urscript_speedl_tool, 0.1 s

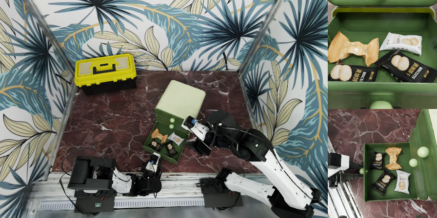R 113 661 256, -59 74 32, 47 -1 88, 58. L -22 917 242, 38 34 86, 91 0 -41, 23. Camera 962, 1 86 51, 100 -1 0

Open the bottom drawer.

speedl(in_tool([0.000, 0.000, 0.000, 0.00, 0.00, 0.00]), a=5) # right
rq_move(91) # right
speedl(in_tool([0.000, 0.000, 0.000, 0.00, 0.00, 0.00]), a=5) # left
rq_move(207) # left
